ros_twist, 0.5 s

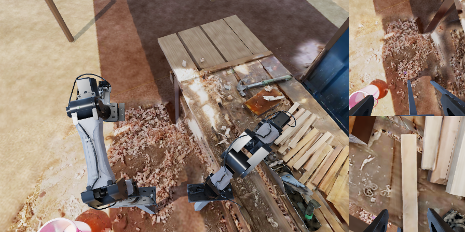R 237 -468 54, 28 -27 -92, -69 -73 0, 55. L 274 218 303, 46 -2 -89, -2 -100 1, 92. Camera -142 -24 984, 49 -1 -87, -6 -100 -2

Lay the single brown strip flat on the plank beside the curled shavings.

right_twist: {linear: {x: 0.001, y: -0.008, z: -0.023}, angular: {x: -0.01, y: 0.01, z: 0.01}}
right_gripper: {position: 0.056}
left_twist: {linear: {x: 0.000, y: 0.000, z: 0.000}, angular: {x: 0.00, y: 0.00, z: 0.00}}
left_gripper: {position: 0.092}
